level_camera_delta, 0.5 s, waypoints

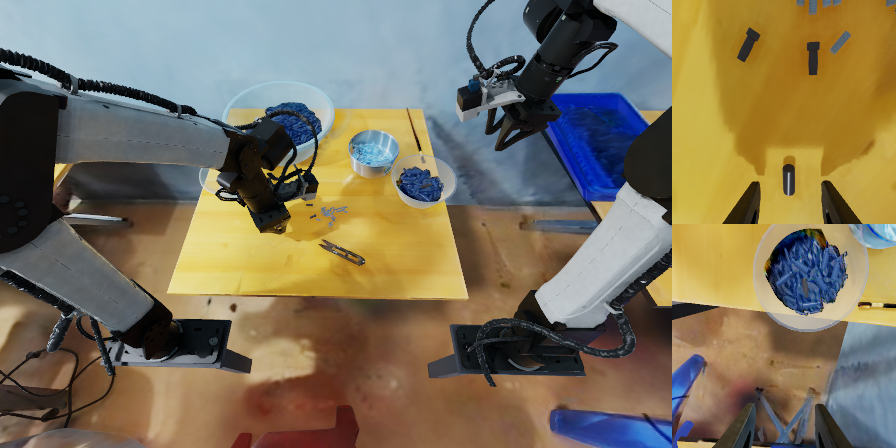R 294 360 410, -13 99 -1, -9 0 100, 41. L -135 530 331, 12 99 6, 46 0 -89, 41. Camera 551, -1 85 53, 100 1 0

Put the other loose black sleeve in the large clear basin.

R499501500500498500501 L501508501500498500501
